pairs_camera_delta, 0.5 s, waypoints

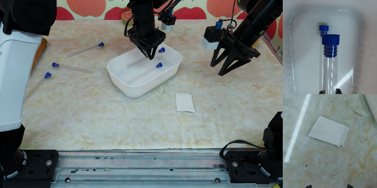R 217 -76 558, -45 70 55, -30 -70 65, 38. L 26 -127 641, 14 56 81, 67 55 -50, 12. Camera 483, 0 -68 -74

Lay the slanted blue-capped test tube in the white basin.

R: position x=+0 y=+0 z=+0 rotation rx=+0.1 ry=-0.1 rz=+0.0 grip=+1 | L: position x=+10 y=+34 z=+25 rotation rx=+1.6 ry=+2.2 rz=-0.7 grip=-12
